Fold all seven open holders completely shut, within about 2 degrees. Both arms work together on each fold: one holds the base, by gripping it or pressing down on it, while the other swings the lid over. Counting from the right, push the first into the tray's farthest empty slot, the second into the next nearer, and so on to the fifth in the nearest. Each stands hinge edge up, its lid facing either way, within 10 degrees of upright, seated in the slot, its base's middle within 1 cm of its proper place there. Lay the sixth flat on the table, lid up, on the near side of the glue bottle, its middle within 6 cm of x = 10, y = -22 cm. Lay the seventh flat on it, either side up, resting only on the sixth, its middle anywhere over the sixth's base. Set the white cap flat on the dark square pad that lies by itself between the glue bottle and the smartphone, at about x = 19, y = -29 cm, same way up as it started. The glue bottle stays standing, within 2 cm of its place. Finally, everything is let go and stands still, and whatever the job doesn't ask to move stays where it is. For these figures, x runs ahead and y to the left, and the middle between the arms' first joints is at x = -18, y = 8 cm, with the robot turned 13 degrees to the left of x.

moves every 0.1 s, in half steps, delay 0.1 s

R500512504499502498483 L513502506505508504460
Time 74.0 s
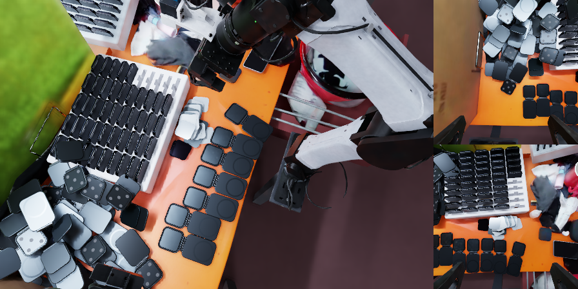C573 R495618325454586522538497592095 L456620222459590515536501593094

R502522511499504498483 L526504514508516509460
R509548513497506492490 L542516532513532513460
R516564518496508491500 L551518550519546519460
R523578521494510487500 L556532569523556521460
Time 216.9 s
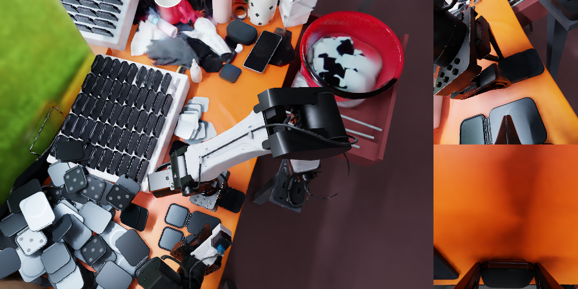C573 R503696273523597494535498594059 L493683251526558577576538447000

R506482498501500497490 L477496479491498482500
R509462499500500496491 L477494484490496478500
R504428517502498503490 L480494491491492475500
R495396532504498514490 L484494494493490474500
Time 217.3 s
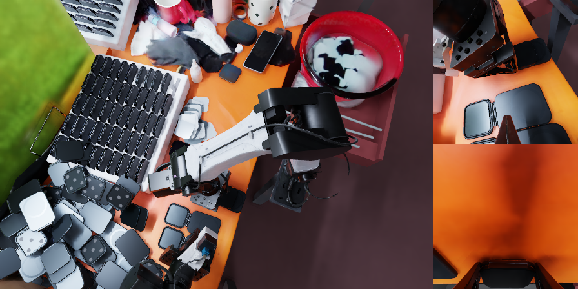C573 R504695273525597494535497594059 L487683249527560576580530448000

R473382577511488538490 L486492497493488474500
R463388619519478555490 L486490500493486471500
R464402643524476563490 L481490503492484469500
R464414647527474564490 L481490503492484469500
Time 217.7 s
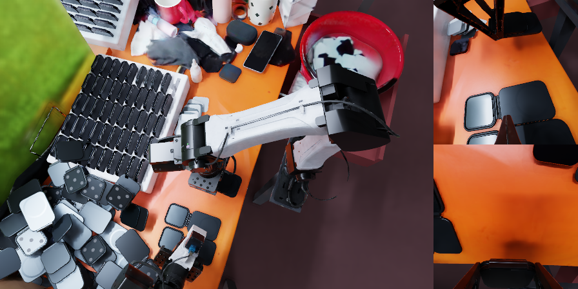C573 R499680285504600497535501594058 L484684248528560575586520452000

R464420643526474566490 L479494501492482469500
R455416641527474568490 L481496500492482469500
R448410641528474573490 L486504500493484471500
R442400640530472576490 L487510501495488474500
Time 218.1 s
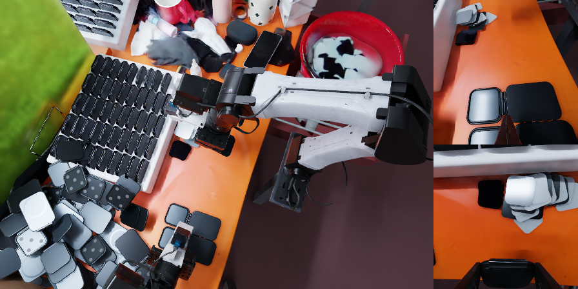C573 R496669309474596509532500595058 L481684249529560575591507459000

R439394642535474580490 L492512503498492482500
R439384644540476584490 L495512503501496490500
R435390625542480583490 L495506503504498495500
R435398609542484580490 L497506502
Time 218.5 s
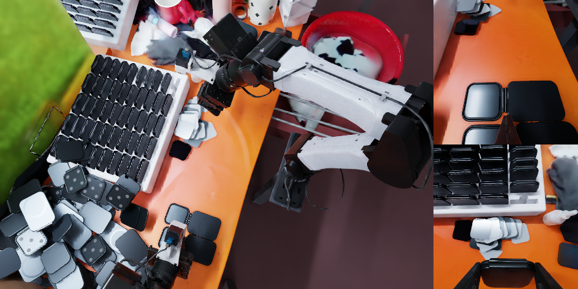C573 R493659334445581519532499595058 L480688249530560574593499463000

R440428565532486565490 L500504500
R446448535525488553490 L502504499
R457460514517490541490 L503502498
R464466507514494533490 L505500497501498494500
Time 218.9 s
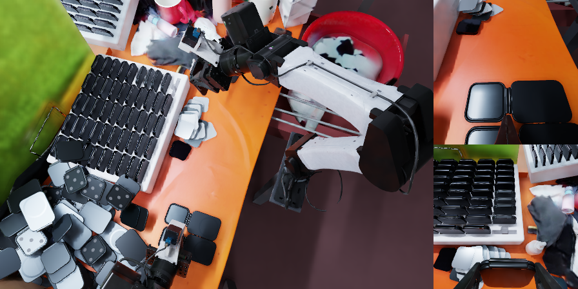C573 R487657343427563525530498595058 L479689249529559575593501463000

R473468503509496525490 L507498496500498493500
R481474500506496520490 L507498496500500493500
R483470504506498517490 L505496497
R483468504507498515490 L505496497
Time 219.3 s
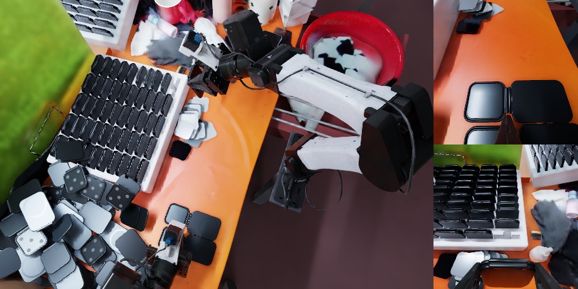C573 R486659343423559524530499595058 L479689249530559575593500463000

R484462505507498515490 L504498500
R485462507509498513490
R485462507509498513490
R485462507509496513490
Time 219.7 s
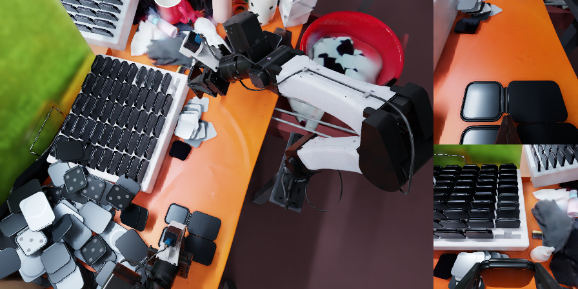C573 R486659343423559524530500595058 L480689249531558575593497464000

R487464506508498512490 L497498502
R491470504507498510490 L497498502
R493474504504498507490
R496480505505500504490
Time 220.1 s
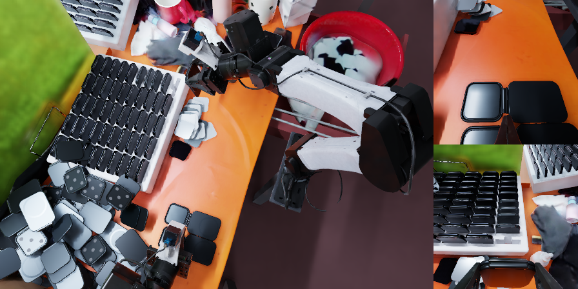C573 R484657343420555525529500596058 L479689249531558575593497464000

R498486504
R498492501
R500496504
R501500502
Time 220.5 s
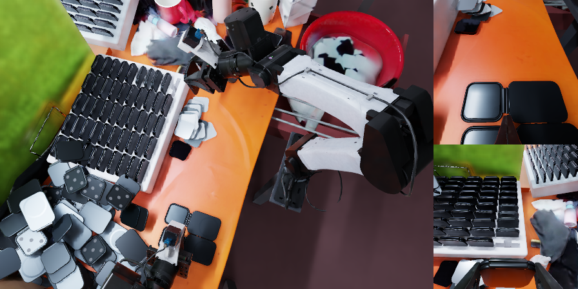C573 R484655343419553525529499596058 L479689249531558575593497463000

R501500502
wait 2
R501504502
R503504501
hold
